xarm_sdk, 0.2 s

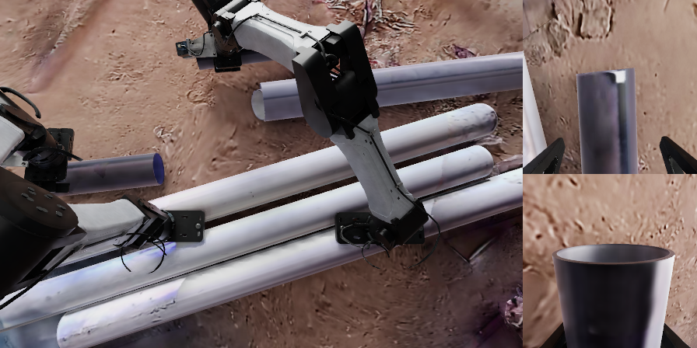R 464 131 64, 37 23 -90, 90 14 41, 69. L 129 484 108, -11 37 -92, 99 10 -8, 93. Camera 18 32 687, 18 -2 -98, 1 -100 2
right.set_servo_cartesian([463.5, 131.2, 64.5, 155.7, -9.0, 102.8])
right.set_gripper_position(617)
left.set_servo_cartesian([129.3, 483.9, 108.3, -175.2, -22.5, 94.1])
left.set_gripper_position(838)

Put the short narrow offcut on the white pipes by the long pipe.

right.set_servo_cartesian([463.8, 131.4, 64.7, 155.7, -9.0, 102.8])
right.set_gripper_position(250)
left.set_servo_cartesian([122.1, 487.5, 108.1, -172.2, -23.9, 93.8])
left.set_gripper_position(850)
